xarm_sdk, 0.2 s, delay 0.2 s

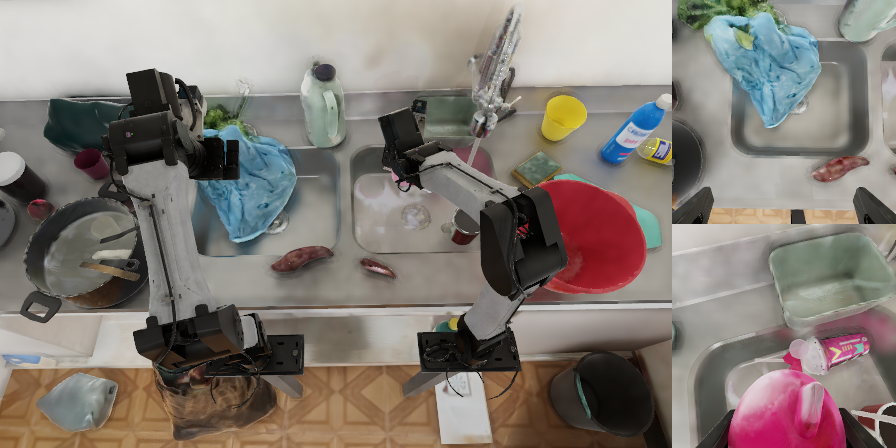R 436 -128 286, 70 -21 -68, -29 -96 0, 64. L 280 278 457, 50 1 -87, 0 -100 -1, 95. Camera -152 44 1037, 47 1 -89, -2 -100 -2
right.set_servo_cartesian([436.2, -127.7, 285.6, 179.7, -47.0, -16.4])
right.set_gripper_position(578)
left.set_servo_cartesian([279.8, 277.6, 457.0, -179.3, -29.8, -0.1])
left.set_gripper_position(850)

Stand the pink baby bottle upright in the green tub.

right.set_servo_cartesian([436.1, -150.6, 328.1, 178.8, -47.4, -19.6])
right.set_gripper_position(517)
